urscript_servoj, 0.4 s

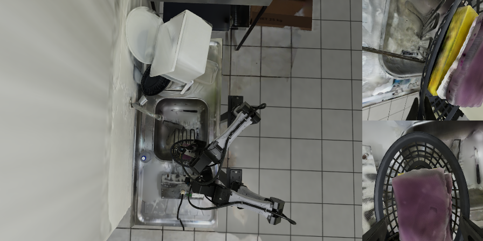R joints 48 100 101 -76 16 58, 281 19 338, 36 1 -93, -18 -98 -8, 86. L joints -12 65 51 -51 32 -39, 225 88 286, 24 -59 -77, 25 -73 64, 5. Camera 345 -62 1480, 0 -8 -100, -100 -4 0
servoj([0.8462, 1.7540, 1.7585, -1.3235, 0.2737, 1.0039]) # right
rq_move(15) # right
servoj([-0.2162, 1.1294, 0.8819, -0.8870, 0.5641, -0.6859]) # left
rq_move(240) # left

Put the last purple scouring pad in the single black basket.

servoj([0.8156, 1.7398, 1.8281, -1.4037, 0.2688, 0.9743]) # right
rq_move(28) # right
rq_move(255) # left
